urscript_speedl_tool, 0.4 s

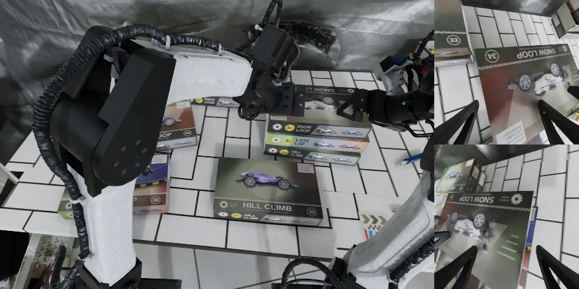R 324 444 459, -36 73 58, 92 36 11, 94. L 146 442 482, 47 75 46, 87 -33 -35, 94. Camera 558, -1 77 64, 100 1 0

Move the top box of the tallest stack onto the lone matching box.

speedl(in_tool([0.001, -0.062, 0.003, 0.21, -0.02, 0.03]), a=5) # right
rq_move(0) # right
speedl(in_tool([0.016, 0.076, -0.014, -0.22, 0.02, 0.04]), a=5) # left
rq_move(0) # left
